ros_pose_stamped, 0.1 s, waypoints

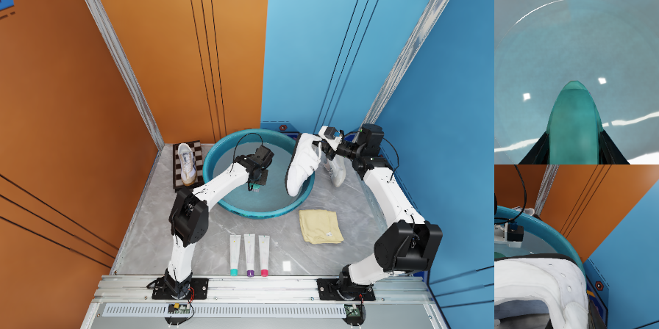R 446 -197 347, 64 75 -18, 72 -49 50, 22. L 410 23 145, 49 -10 -87, -23 -97 -2, 44. Camera -124 57 882, 64 1 -77, 1 -100 0
right_pose: {position: {x: 0.4462, y: -0.1970, z: 0.3466}, orientation: {x: -0.588, y: -0.494, z: -0.631, w: 0.106}}
right_gripper: {position: 0.0220}
left_pose: {position: {x: 0.4104, y: 0.0225, z: 0.1447}, orientation: {x: 0.960, y: -0.112, z: 0.256, w: 0.020}}
left_gripper: {position: 0.0435}

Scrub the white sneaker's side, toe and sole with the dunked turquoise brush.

right_pose: {position: {x: 0.4458, y: -0.1967, z: 0.3456}, orientation: {x: -0.591, y: -0.491, z: -0.631, w: 0.109}}
right_gripper: {position: 0.0000}
left_pose: {position: {x: 0.4058, y: 0.0229, z: 0.1214}, orientation: {x: 0.956, y: -0.138, z: 0.256, w: 0.035}}
left_gripper: {position: 0.0000}
